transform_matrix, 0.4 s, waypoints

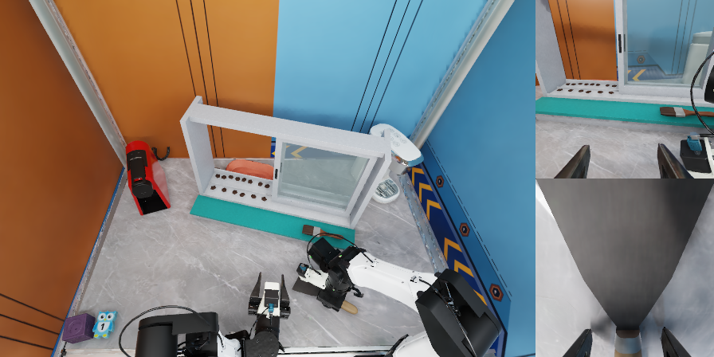R 189 -172 17, -2 -3 -100, 85 -53 0, 55. L 200 12 153, 99 -12 0, -12 -99 -2, 54. Camera -54 52 901, 62 -4 -78, -3 -100 3
right matrix: 0.530 0.848 -0.021 0.189 0.847 -0.530 -0.034 -0.172 -0.040 0.000 -0.999 0.017; gripper: 0.055
left matrix: -0.008 -0.117 0.993 0.200 -0.024 -0.993 -0.117 0.012 1.000 -0.025 0.005 0.153; gripper: 0.054

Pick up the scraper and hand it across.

right matrix: 0.531 0.847 -0.020 0.189 0.847 -0.531 -0.033 -0.172 -0.039 0.001 -0.999 0.017; gripper: 0.012
left matrix: -0.008 -0.117 0.993 0.200 -0.023 -0.993 -0.117 0.012 1.000 -0.023 0.005 0.153
